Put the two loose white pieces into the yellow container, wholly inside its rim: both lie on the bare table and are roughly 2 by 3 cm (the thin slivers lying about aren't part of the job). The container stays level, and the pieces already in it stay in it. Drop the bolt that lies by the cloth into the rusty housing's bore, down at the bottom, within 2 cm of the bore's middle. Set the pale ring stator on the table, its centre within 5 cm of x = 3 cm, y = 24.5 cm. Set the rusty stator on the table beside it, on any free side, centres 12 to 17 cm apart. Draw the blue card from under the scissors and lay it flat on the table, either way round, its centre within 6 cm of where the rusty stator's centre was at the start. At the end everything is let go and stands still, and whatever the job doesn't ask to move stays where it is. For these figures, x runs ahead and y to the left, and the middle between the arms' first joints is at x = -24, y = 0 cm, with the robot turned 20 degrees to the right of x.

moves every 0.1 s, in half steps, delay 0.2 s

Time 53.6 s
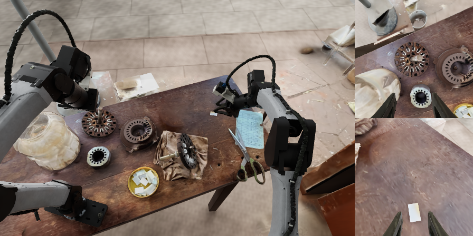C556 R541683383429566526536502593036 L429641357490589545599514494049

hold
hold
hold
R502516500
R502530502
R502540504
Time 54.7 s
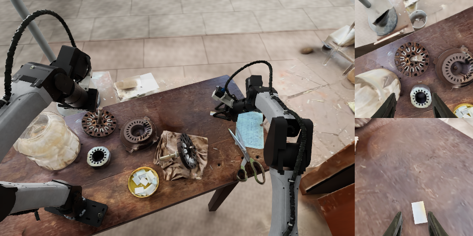C556 R541689381429567524536505593036 L429641357490589545599514494049

R501516512506500500500
R501518510
R501518508
R501520508
R501516508
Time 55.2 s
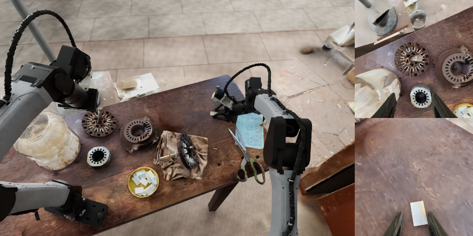C556 R541692381429566524536504593036 L429641357490589545599514494049

R501516508
R500516506504500500495
R500514506502500498495
R500514504502500498495
R502514502500500498495
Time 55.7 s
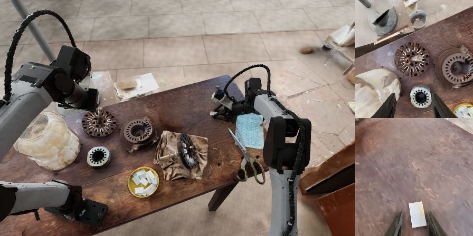C556 R541692382429566525536503593033 L429641357490589545599514494049

R502514502500500498495
R502514502500500498495
R502514500498500498495
R502512498498500498495
R504512498498502496495
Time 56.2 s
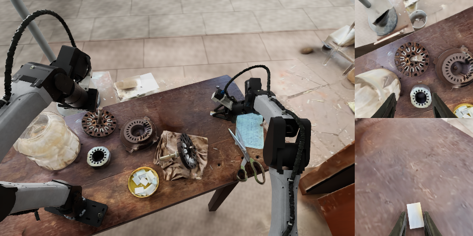C556 R541692383429565526536502593025 L429641357490589545599514494049

R504512498498502496495
R506512498498502496495
R506512498498502496495
R504512498498502496495
R504512498498502496495
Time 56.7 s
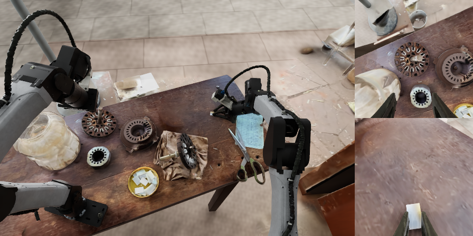C556 R541692383428564526535502594018 L429641357490589545599514494049

R504512498498502496508
R504512498
R504510498
R504510498
R504510498
